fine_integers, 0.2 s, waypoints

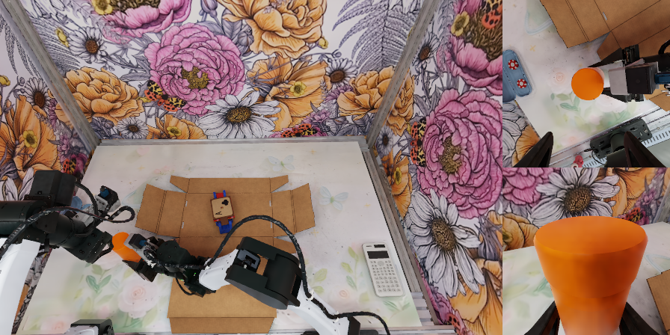R 227 267 99, 35 92 -18, 94 -35 -1, 53. L 191 291 255, 29 -6 -95, -50 -86 -10, 66. Camera -119 -69 897, 63 -1 -77, -2 -100 0
22701,26738,9938,-16296,-11172,-13463,5291,19100,29052,25534,-29737,8276,-4709,6606

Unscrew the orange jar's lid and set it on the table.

23483,26833,11850,-16027,-10647,-14119,1231,18904,28630,25733,-29664,7762,-4606,6613
